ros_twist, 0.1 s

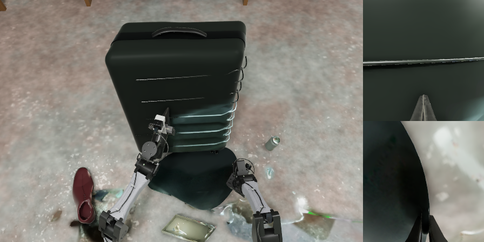R 365 -269 34, 18 3 -98, -53 -84 -12, 10. L 555 58 483, 91 -26 31, -28 -96 1, 0. Camera 16 -13 1436, 46 1 -89, 0 -100 -1

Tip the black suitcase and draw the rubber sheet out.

right_twist: {linear: {x: -0.077, y: -0.191, z: 0.018}, angular: {x: 0.00, y: 0.00, z: 0.00}}
right_gripper: {position: 0.000}
left_twist: {linear: {x: 0.000, y: 0.000, z: 0.000}, angular: {x: 0.00, y: 0.00, z: 0.00}}
left_gripper: {position: 0.000}
